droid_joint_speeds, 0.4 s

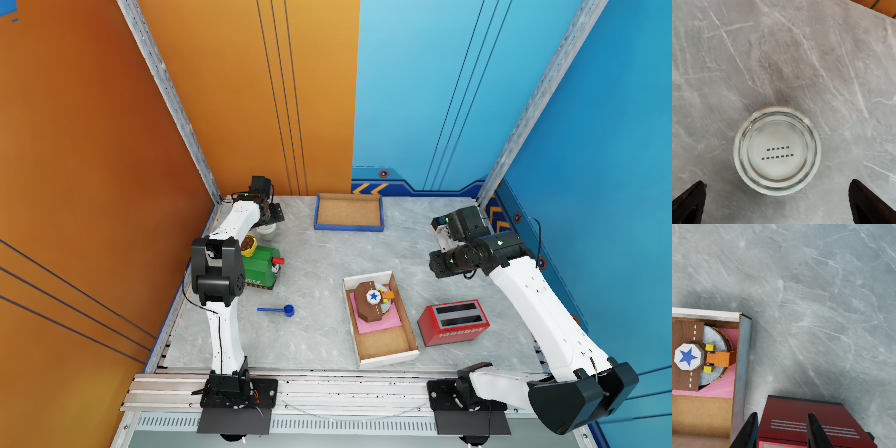R joints 16 73 78 -70 1 2, 271 -228 234, 41 10 -91, 25 -97 0, 31. L joints -2 123 104 -42 -11 -22, 531 313 111, 49 17 -86, 37 -93 3, 93. Camera -123 40 882, 64 1 -77, 1 -100 0

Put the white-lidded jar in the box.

[0.00, 0.00, 0.00, 0.00, 0.00, 0.00, 0.66, 0.02, 0.15, -0.02, 0.17, 0.00, 0.00, 0.00]
